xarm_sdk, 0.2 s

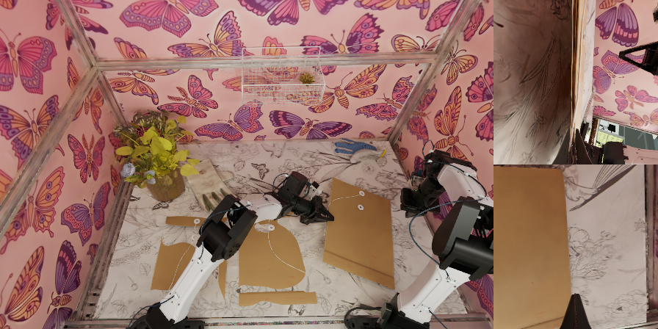R 316 -448 105, 0 0 -100, -32 -95 0, 0. L 331 -206 60, -21 -91 -36, -9 -35 93, 3. Camera -111 69 904, 63 1 -78, -1 -100 -2
right.set_servo_cartesian([315.9, -447.9, 105.3, -179.8, 0.3, -18.4])
right.set_gripper_position(0)
left.set_servo_cartesian([330.7, -205.9, 60.2, 111.4, -0.3, -13.1])
left.set_gripper_position(28)

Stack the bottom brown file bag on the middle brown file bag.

right.set_servo_cartesian([315.2, -447.7, 104.5, -179.8, 0.5, -18.2])
left.set_servo_cartesian([314.9, -160.4, 91.5, 111.4, -0.2, -11.2])
left.set_gripper_position(0)
